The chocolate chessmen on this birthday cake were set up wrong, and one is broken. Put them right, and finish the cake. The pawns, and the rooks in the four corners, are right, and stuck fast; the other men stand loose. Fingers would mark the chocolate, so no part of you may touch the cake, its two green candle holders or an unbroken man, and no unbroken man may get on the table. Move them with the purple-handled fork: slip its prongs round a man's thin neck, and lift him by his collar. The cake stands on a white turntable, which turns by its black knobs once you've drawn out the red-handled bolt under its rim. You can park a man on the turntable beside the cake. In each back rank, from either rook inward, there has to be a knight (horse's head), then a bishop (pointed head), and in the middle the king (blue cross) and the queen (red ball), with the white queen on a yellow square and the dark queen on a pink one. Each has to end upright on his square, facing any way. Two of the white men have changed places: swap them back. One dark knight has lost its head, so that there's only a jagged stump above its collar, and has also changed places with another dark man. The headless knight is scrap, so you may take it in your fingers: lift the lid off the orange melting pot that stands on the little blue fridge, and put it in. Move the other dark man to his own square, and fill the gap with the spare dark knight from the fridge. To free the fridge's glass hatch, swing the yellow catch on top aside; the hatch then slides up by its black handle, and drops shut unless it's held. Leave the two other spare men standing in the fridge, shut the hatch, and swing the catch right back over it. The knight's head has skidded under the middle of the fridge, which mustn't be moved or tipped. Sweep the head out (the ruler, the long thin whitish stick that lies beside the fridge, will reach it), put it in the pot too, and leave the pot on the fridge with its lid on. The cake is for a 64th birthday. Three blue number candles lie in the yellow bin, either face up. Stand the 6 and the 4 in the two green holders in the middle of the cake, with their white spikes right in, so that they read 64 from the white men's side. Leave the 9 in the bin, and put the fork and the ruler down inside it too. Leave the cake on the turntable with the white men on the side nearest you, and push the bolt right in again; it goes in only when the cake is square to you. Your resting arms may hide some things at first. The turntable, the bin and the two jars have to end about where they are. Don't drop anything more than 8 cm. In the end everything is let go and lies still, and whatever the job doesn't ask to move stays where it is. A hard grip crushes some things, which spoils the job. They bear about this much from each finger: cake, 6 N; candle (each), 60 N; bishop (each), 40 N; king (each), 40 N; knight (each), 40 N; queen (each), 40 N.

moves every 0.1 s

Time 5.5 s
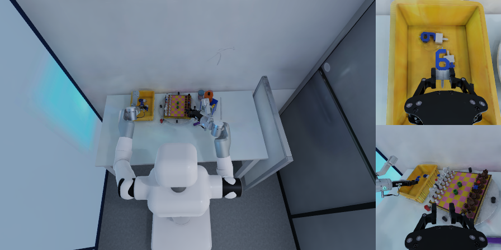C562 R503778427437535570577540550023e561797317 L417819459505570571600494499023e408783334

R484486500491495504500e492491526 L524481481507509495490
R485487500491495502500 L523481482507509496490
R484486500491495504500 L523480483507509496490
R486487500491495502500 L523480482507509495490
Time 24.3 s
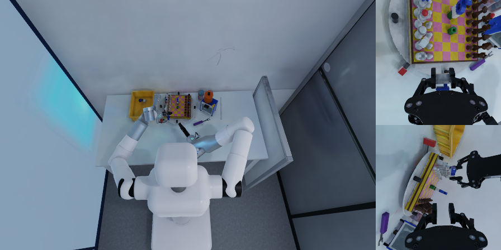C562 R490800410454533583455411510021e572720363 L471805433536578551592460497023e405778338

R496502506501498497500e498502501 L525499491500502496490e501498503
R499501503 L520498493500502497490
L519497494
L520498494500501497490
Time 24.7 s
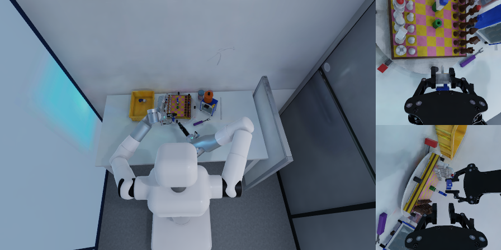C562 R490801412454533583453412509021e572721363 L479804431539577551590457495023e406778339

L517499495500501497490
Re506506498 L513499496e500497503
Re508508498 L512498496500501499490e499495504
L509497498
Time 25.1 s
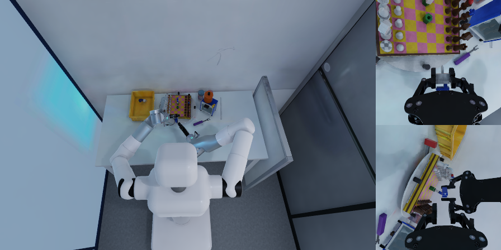C562 R490801412454533583454412510021e573722362 L484804429541576550589455495023e406778339

L508498499500500498490
L509498498
L510498497500501498490
L508499498
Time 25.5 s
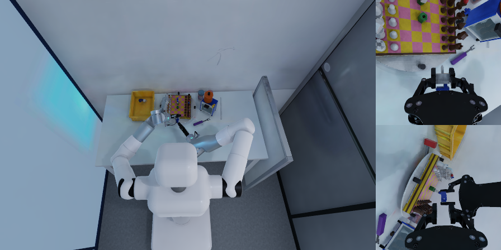C562 R490801412454533582454412509021e573722362 L486803428543575550588454495023e407778340

Re506506498 L505500499e497496502
Re506506498 L503500499e497496502
hold
L501498501
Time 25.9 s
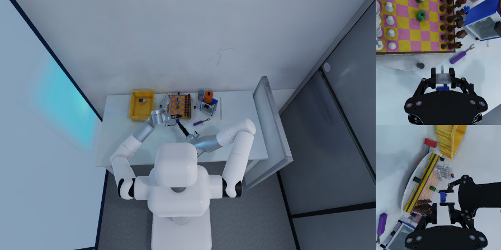C562 R490801412454533583454412510021e575723362 L487804428543576549588453495023e406777340

L502498501
L502499501
L501499500
hold
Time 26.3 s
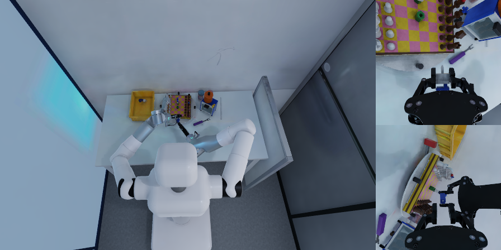C562 R490801412454533583454412509021e575724362 L487803428544575550588453494023e407777340

hold
hold
R497502505
R495503510501499501500
R494503510
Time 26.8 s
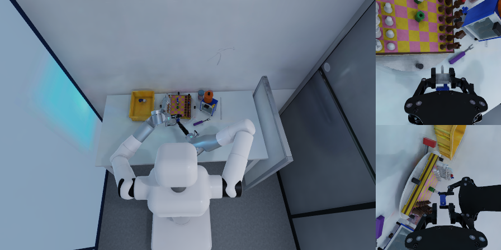C562 R489802414454532583454411509021e574724362 L487803428543575550588453494023e407777340

R496503508
R495503506e503508499
R495502506e504509499
R498503506
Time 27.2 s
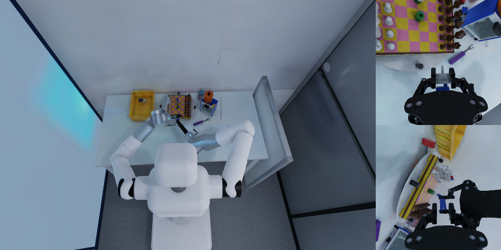C562 R487803417453532582454411508021e574727362 L487803428544575550588453494023e407777340

R498502504
R497502503
R496502503
R497501502500499500479e503505499
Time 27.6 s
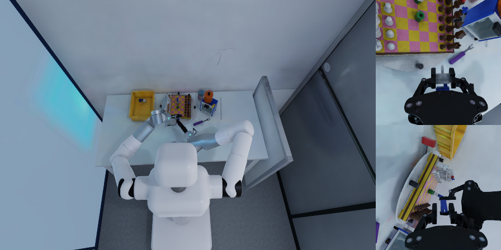C562 R486803418453532582454411508016e574728362 L487803428544575550588453494023e406777340

R497500500500499500479e504505499
R500501500499500501490
R500501500500500501491
R501500500500500500491
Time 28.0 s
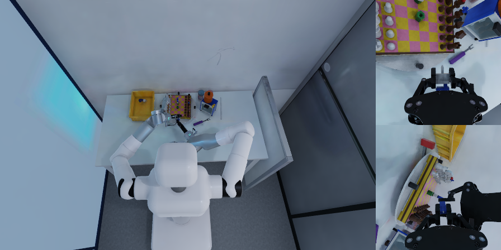C562 R486803418452531582455411508011e575729362 L487803428543575550588453494023e406777340

hold
hold
hold
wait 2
L500500500500500500514
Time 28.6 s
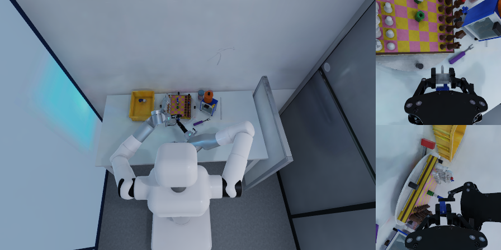C562 R486803418452532582455411508011e575729362 L487803428543575550588453494024e406777340

L500500500500500500510
L500500500500500500508
hold
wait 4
L492488502501501500495
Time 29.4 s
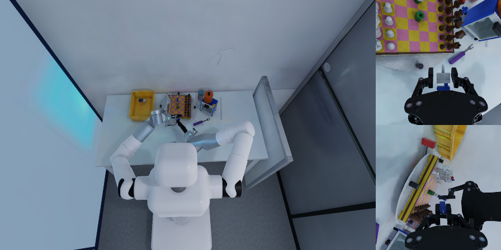C562 R486803418453532582454411508011e575729362 L487803428544575549588453494032e406776340

L484476504
L484478506502500501500
R499498505497506506491 L482492508508504502500
R499497510494511511491e507525496 L476503508513508503500e475496485
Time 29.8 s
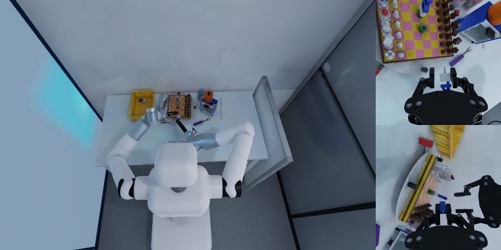C562 R486802420455532584460409513011e575731362 L480796431545571554588455485028e401774339

R500497512493513513491e507529495 L470509508513509504500e471495480
R502499512493514514491 L472510507513510504500
R500498512493514514491 L473511507513509503500
R501499512493514513491 L472512507513509504500
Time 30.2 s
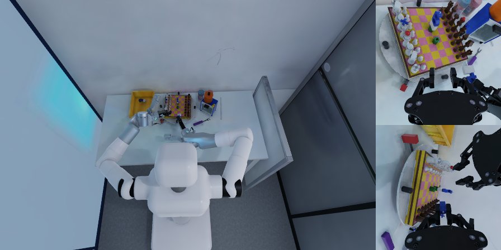C562 R486801425466533588481406528011e577742360 L469798435550561562587465464028e390771331

R500498513493513513491 L473512507513509504500
R499499512493513514491 L472512508513509504500
R499498512493513514491 L471512508513509504500
R499499511493513514491 L470512508513508504500
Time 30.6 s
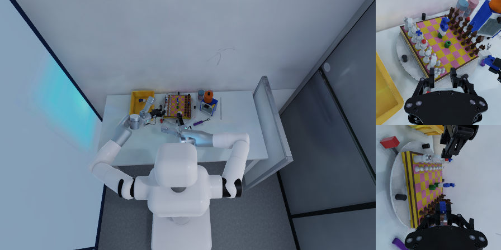C562 R486799430476536590506408539011e575752358 L458800439556550566582480446028e383767325

R499498511493514513491 L471513508513508504500
R499500511492514513491e486516498 L471513508512509504500
R499500511493513514491e485514499 L471512508512509504500
R499498513494513513491 L469511510513508504500
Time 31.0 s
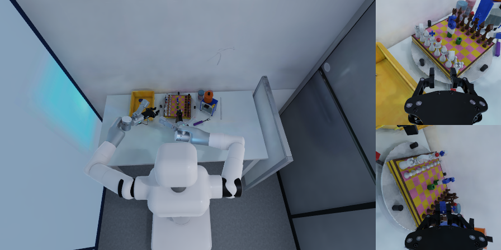C562 R486798435486542590531416544011e569759357 L447804442563539567574497433028e380765323

R499501512493513514491 L481508506507504502500
R499502512493513514491 L492506502
R500503512492514513491
R500503511492514513491e481507501
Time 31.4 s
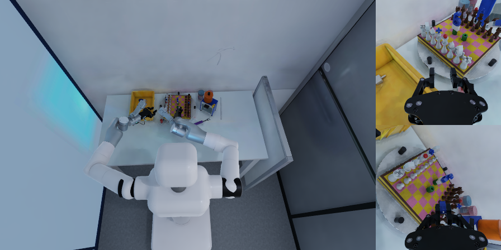C562 R485798440495550586555429544011e562766355 L443805443563538568573500431028e380765323

R499503511493513514491e483501503
R501499514494513513491
R500500513493513513491
R499504512492514513491
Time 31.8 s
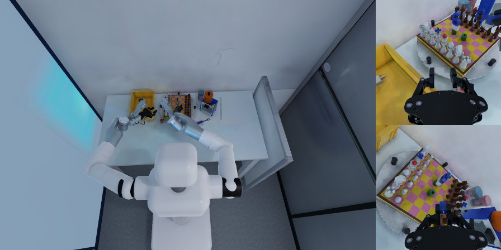C562 R485798445500558582574445538011e554767355 L444805443564538567573500431028e380765323

R499505512493514514491e482495504
R499505511493513514491e486491506
R503500514494513511491
R500501513493514513491
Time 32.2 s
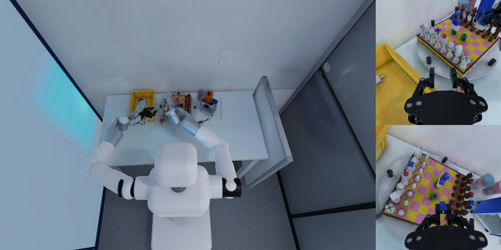C562 R485799449503566575590465527011e547765357 L444805443564538567573500431028e380765323

R499503513493514514491
R500503513493513513491e487485507
R500502511493512512491e490483508
R503499512496511508491
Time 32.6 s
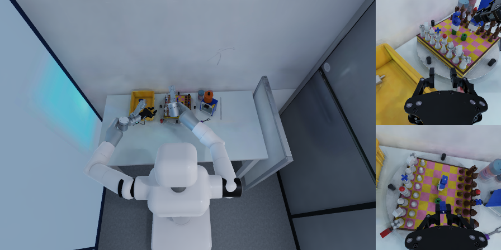C562 R484800454503574567598484513011e541761358 L444805443564538567573500431028e380765323

R501501509496509508491
R500502507496508508491
R500502507496508507491
R499502506496507507491e495484506
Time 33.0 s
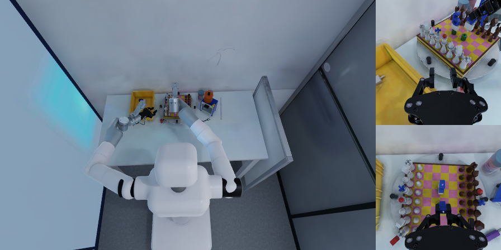C562 R483801457502578562600496502011e537758359 L444805443564538567573500431028e380765323

R499501505496506506491e499484506
R505499506499503501491
R503500502
hold
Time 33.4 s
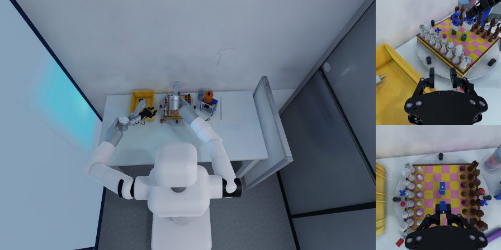C562 R484801458501580560600499498011e537754361 L444805443564538567573500431028e380764322

hold
R501502500
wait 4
R500503500 L506504487498499502500
R500505499 L513509474495498504500
R500505499 L512508475495498504500
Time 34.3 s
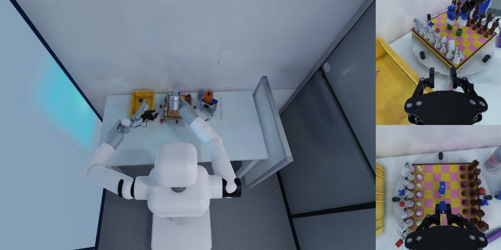C562 R484802458502580560600499498011e537754361 L447807437561542567574499433028e378764320

R500506500 L511513478495498505500
R501506500e505497502 L508517480495497506500
R501507499e506496502 L509518481495498505500
R502502501 L504510489497499502500
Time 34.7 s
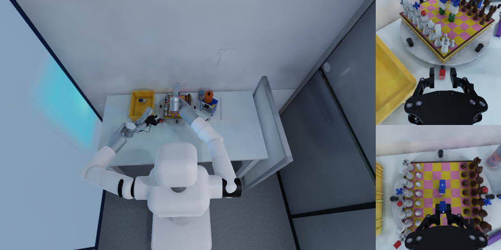C562 R484804458502580560600500498011e538754361 L451813430556551565576499435028e377764317

R500502501 L501510496498499502500
R500503500 L498513500498498503500
R500503500 L500514499498498503500
R499503500 L499512500498499502500
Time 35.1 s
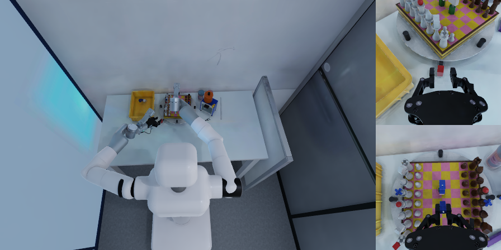C562 R484805458502580560600499498011e538754361 L451818429554554565577499437028e378765318

R500503500e504495503 L499510500
R500503499e505494503 L498508500499499502500
R500501500 L499507500
L499508500499499502500
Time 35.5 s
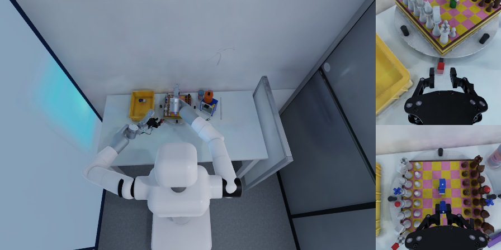C562 R484806458502580560600499498011e539752362 L451821429553556564578500437028e379766318

R500501500 L499508500
L499505500
L498502500
L498501501
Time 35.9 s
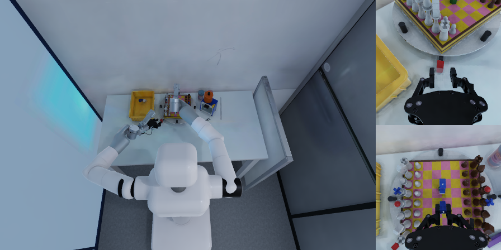C562 R484806458502580560600499498011e539752362 L451823429552557564578500437028e379767319

L498500501
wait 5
R500500500501500500514 L505509506499500501500
R500500500501500500512 L510518513
R500500500500500500509 L513517513
L510512511
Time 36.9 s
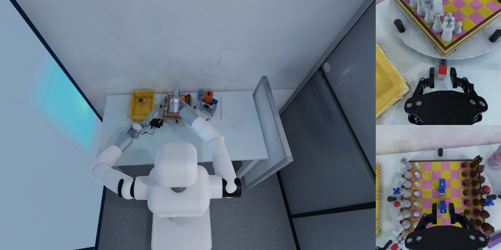C562 R484807458502580561600499498021e540753362 L454829433551558564578500438028e383769322

R499490491 L506505506500500499494
R498480481501499500500 L503500502500500499494
R496487473505495501500e537508499 L501499501500500499488
R498499467507492502500e545513495 L501499501500500499488
